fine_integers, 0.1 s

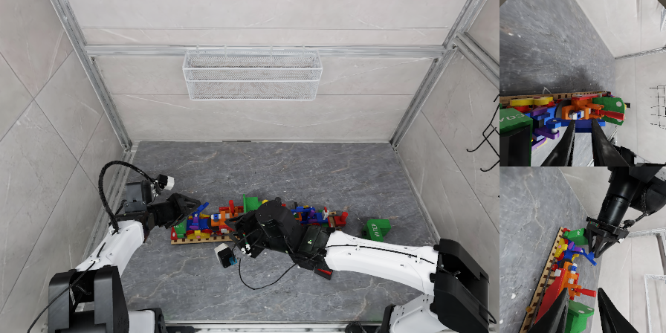R 230 107 211, 43 76 -50, 51 25 82, 37. L 335 224 154, 54 -66 -52, 5 -59 81, 21. Camera -120 65 888, 64 -1 -77, 0 -100 1
23021,10697,21062,10778,24083,15250,3703,33467,22420,15369,21458,3771,6017,2118

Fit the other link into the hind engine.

23020,10698,21067,10776,24082,15255,3792,32714,22489,15300,21605,3807,6247,1012
